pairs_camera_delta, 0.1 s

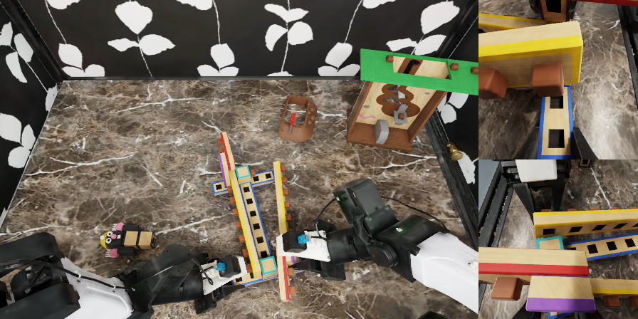R 107 196 617, -71 38 59, -2 -85 52, 31. L -6 254 658, 83 12 55, 22 83 -52, 31. Camera 712, -1 -53 -85

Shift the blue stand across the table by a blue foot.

R: position x=-11 y=-4 z=-12 rotation rx=+1.0 ry=-4.6 rz=+0.6 grip=-31 | L: position x=-5 y=-1 z=+7 rotation rx=-0.1 ry=-2.3 rz=-0.8 grip=-31
